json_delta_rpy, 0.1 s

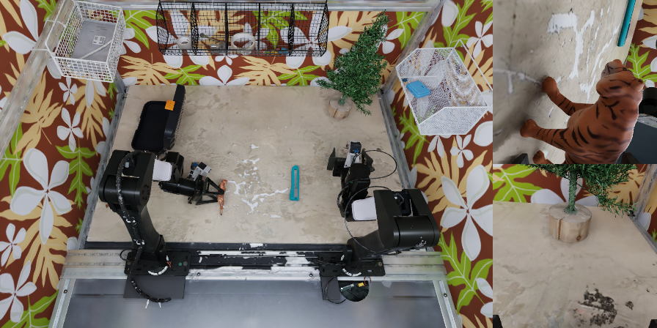R 355 -325 112, 96 -18 -22, -16 -98 10, 91. L 225 127 33, -10 -91 -41, 7 -42 90, 53. Camera -170 25 980, 48 0 -88, 0 -100 0

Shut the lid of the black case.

{"left": {"position": {"x": 0.9, "y": 9.2, "z": 4.6}, "rotation": {"roll": 0.1, "pitch": -0.3, "yaw": -0.1}, "grip": 0.59}}
